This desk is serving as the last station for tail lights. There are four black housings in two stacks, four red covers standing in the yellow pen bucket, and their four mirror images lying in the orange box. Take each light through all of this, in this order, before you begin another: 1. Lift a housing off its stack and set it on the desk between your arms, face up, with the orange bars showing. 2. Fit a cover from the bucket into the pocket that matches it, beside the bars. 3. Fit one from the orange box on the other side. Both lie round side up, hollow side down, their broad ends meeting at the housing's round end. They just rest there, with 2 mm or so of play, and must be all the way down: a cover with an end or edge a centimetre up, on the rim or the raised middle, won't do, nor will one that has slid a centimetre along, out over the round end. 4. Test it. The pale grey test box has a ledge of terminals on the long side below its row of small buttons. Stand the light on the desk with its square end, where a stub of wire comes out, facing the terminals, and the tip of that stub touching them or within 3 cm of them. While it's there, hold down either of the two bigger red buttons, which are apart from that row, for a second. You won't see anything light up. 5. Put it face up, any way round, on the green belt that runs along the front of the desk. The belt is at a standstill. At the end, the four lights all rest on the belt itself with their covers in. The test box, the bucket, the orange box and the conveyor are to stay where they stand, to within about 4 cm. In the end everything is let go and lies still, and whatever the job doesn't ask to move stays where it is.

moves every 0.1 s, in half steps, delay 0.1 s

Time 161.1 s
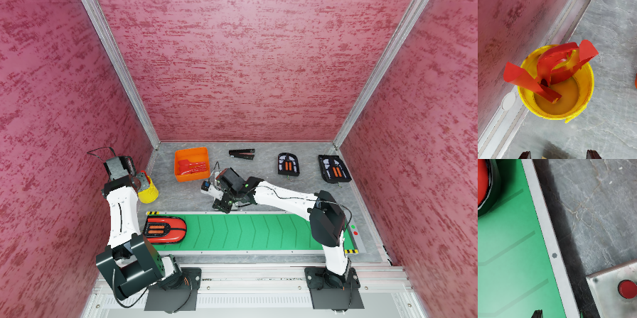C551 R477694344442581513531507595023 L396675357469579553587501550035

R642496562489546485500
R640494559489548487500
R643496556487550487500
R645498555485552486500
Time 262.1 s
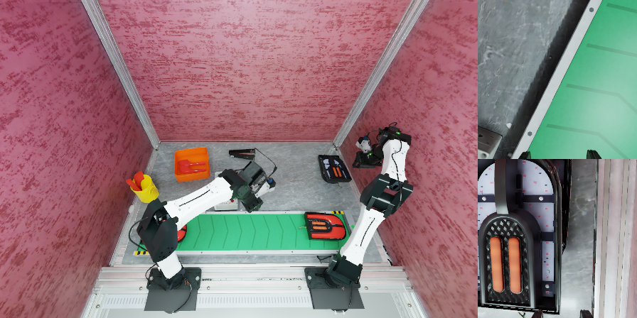C551 R645689393490596526599510500023 L517684340538591514548494413036

L356494526500450498500
L357498522503448497500
L359498523505446497500
L360500521507442496500
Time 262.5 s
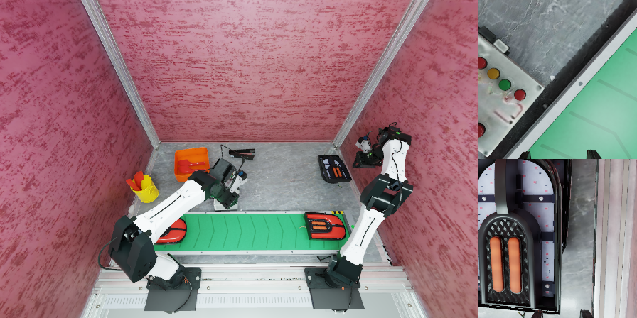C551 R645689393490596526599510500023 L490683345534591526573492432036

L359500523509442496500
L359500525511440496500
L359500525513438497500
L359496525513438497500
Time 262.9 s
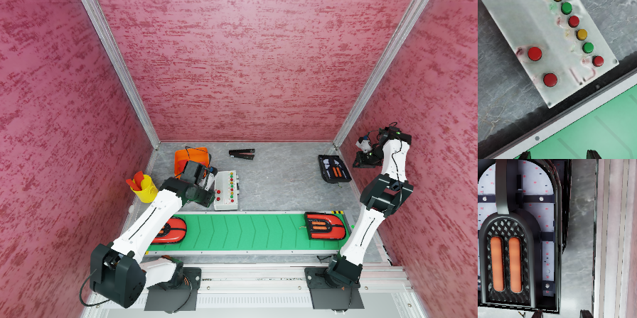C551 R645688393490596527599510500023 L466683348525588540591493459036

L357494524515436499500
L359488525516438502500
L359486523516438504500
L357482522515440506500
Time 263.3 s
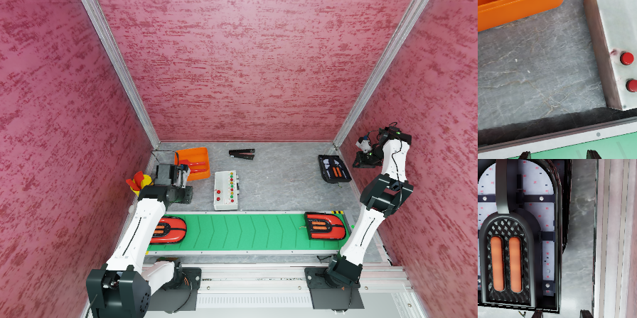C551 R645689393490596526599510500023 L445681351511585551599494488036

L357480524515440506500
L355476522513442507500
L355472524512444509500
L354468526510448511500
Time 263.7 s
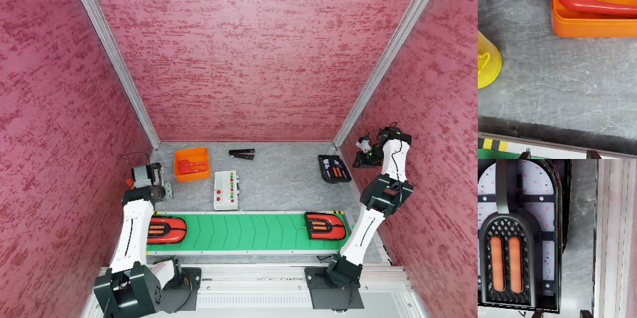C551 R645689393490596526599510500023 L420680352490583555597496524036

L356464528509450512500
L376466522507458512500
L395472519507466512500
L435480514506478510500
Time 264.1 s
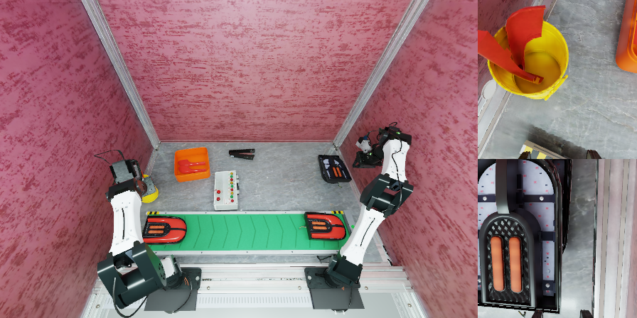C551 R645689393490596526599510500023 L400677355474581553589499545036

L462484512504488507500
L481486510505494505500
L483484510505496503500
L486486509505496503500
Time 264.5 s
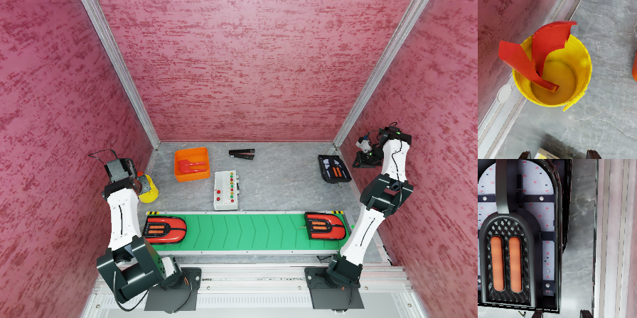C551 R645689393490596526599510500023 L397676355472581552588500548036

L486486509503496503500
L488488507503496503500
L492494506
L496498501
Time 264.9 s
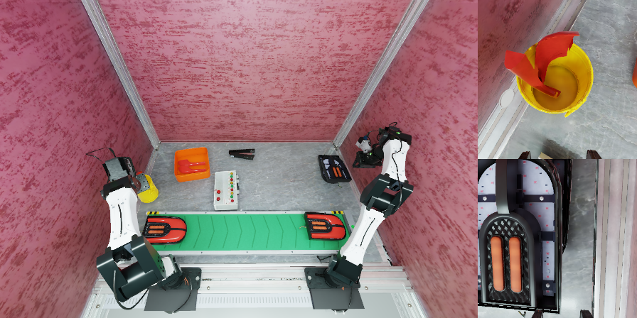C551 R645689393490596526599510500023 L396675356470579553587500549036

hold
hold
hold
R496524509
R490544518
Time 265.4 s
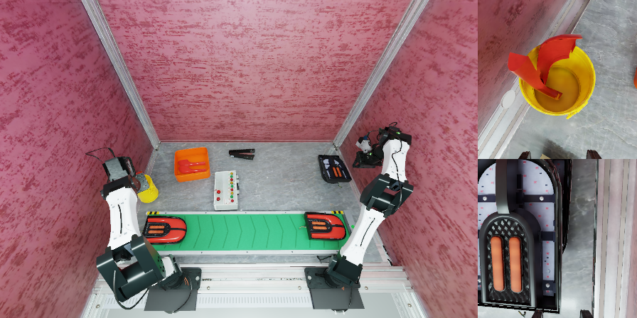C551 R644689393490596526599510500023 L396674356469579553587500550036

R488564524
R488570534
R493560537505500495500
R500550537508500494500
